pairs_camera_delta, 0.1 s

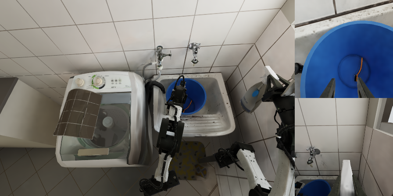R 484 -79 535, 2 -89 45, 100 -2 -9, 18. L 233 -35 991, 32 -37 87, 93 28 -23, 35. Camera 1217, -10 -45 -89

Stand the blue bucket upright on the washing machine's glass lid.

R: position x=+0 y=+0 z=+0 rotation rx=+0.0 ry=+0.0 rz=-0.1 grip=-17 | L: position x=+9 y=+28 z=-22 rotation rx=+2.7 ry=+3.1 rz=+9.4 grip=+5
